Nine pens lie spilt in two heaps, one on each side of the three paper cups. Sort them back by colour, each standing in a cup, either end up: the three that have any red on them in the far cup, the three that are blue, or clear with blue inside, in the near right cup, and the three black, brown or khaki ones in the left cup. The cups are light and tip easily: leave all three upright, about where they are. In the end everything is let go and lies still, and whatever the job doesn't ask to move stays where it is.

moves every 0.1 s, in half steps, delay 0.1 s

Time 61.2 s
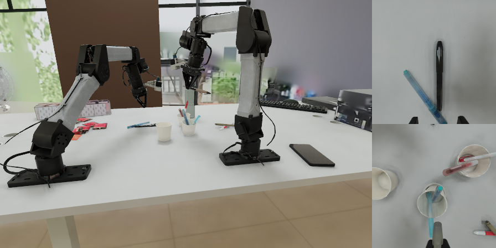C518 R502530473475596517556500583008 L449557497524597506516502401036

R494446495514506509494 L499514498
R496450498514506509494 L500510500
R499454498516504508494 L500510500
R503464500512504506494 L500510500
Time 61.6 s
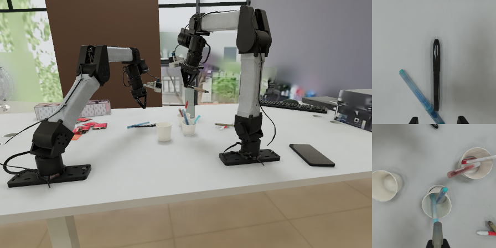C518 R501529472475595517557500582008 L449558496523597505516501401036

R504470502509504506494 L501510502
R505478504508506504494 L501510502
R505484504505506504494 L501508502
R505490504504506502494 L501508502
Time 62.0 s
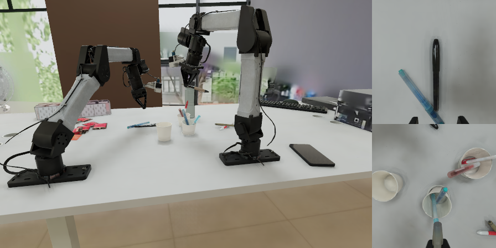C518 R501528472475595518558500582008 L449558496523597505516501401036

R504496502501504502494 L501510502
R504494502 L501510502
R504494502 L501510502
R504492502 L501510502
